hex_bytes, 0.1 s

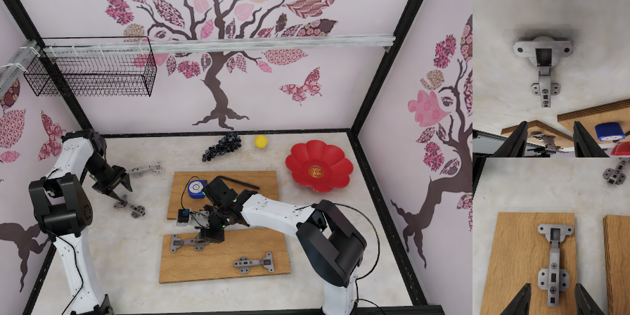R -126 800 355, -64 77 -6, -8 0 100, 44. L -397 809 505, 32 94 -14, 49 -3 87, 45. Camera 891, -1 77 63, 100 1 0

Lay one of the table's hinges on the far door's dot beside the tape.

7F87FF7FD8008008008707FC8027F8800800800880
